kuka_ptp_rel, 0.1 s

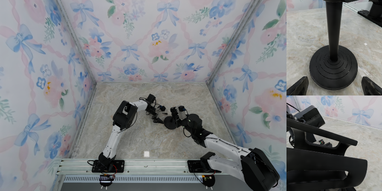R joints 29 63 20 22 0 0, 304 -136 140, 82 46 -36, 49 -87 0, 23. L joints -33 136 94 -27 65 66, 324 -84 42, -37 -85 -38, -92 39 2, 85. Camera -127 84 883, 63 0 -78, 0 -100 0

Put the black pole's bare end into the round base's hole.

R: PTP_REL {A1 -0.03, A2 0.15, A3 0.10, A4 -0.42, A5 -0.05, A6 0.02}
R: GRIP(51.0)
L: GRIP(84.8)
